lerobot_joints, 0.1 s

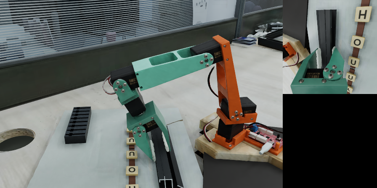R joints -21 12 -3 103 4, 115 51 41, -43 -20 -88, 85 24 -47, 18. Camera 53 400 298, 21 -88 -42, -97 -23 -1
{"j1.pos": -21.3, "j2.pos": 11.9, "j3.pos": -3.3, "j4.pos": 103.2, "j5.pos": 4.3, "grip.pos": 22}

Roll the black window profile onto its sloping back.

{"j1.pos": -20.1, "j2.pos": -1.1, "j3.pos": 0.7, "j4.pos": 103.8, "j5.pos": 5.3, "grip.pos": 0}
